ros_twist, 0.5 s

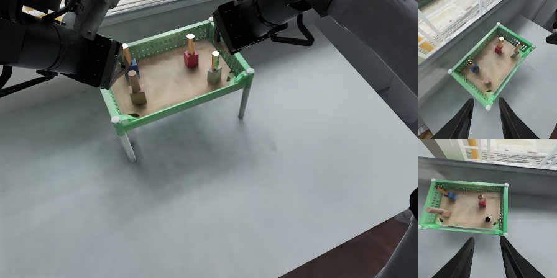R 433 -84 278, 53 29 -80, 47 -88 -1, 45. L 376 116 279, 57 -30 -77, -47 -88 0, 45. Camera 21 -6 629, 50 -6 -86, -7 -100 3

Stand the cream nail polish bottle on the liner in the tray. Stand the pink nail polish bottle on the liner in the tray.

finished: true
